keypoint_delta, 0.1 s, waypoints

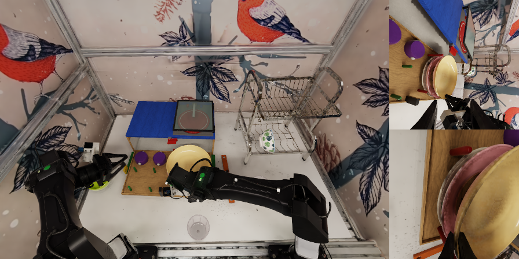R -10 684 281, -9 89 45, -15 -46 87, 4. L -261 546 310, 65 40 64, 41 -90 15, 40. Camera 797, -1 77 64, 100 1 0

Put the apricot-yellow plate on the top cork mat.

R499516499499499502501503494 L500500500500500500501500500
